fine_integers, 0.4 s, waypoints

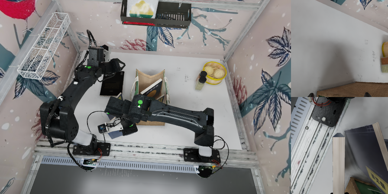R 65 125 212, -3 33 -94, 90 41 12, 8. L 412 180 233, 65 -48 -59, -6 -80 60, 50. Camera -147 23 889, 49 0 -87, 5 -100 3
6467,12491,21244,-15535,-24617,-4003,789,41249,18012,23281,23502,2200,8911,5015

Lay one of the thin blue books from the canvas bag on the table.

7265,4360,33460,-19435,-19870,-7032,0,41233,18016,23259,23502,2199,8912,4964
